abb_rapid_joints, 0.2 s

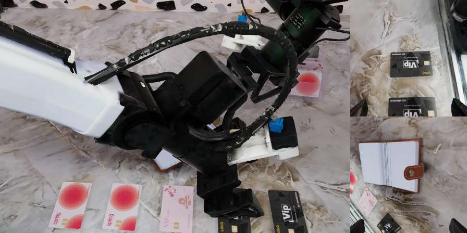R joints 19 109 83 -63 -30 -15, 308 -112 101, -13 48 -87, 53 -71 -47, 90. L joints -64 100 57 -6 19 19, 138 -113 85, -2 -70 -71, -100 1 1, 89. Camera -120 -14 517, 67 4 -74, 5 -100 -1
T_ROB_R: MoveAbsJ [19.5,109.1,82.5,-62.8,-30.2,-14.9], vmax, fine, tool0;
T_ROB_R: g_MoveTo 90.0;
T_ROB_L: MoveAbsJ [-63.7,99.9,56.7,-5.5,19.0,18.6], vmax, fine, tool0;
T_ROB_L: g_MoveTo 89.2;

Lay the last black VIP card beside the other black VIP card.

T_ROB_R: g_MoveTo 90.8;
T_ROB_L: MoveAbsJ [-63.7,100.1,56.7,-5.0,18.9,18.4], vmax, fine, tool0;
T_ROB_L: g_MoveTo 88.4;
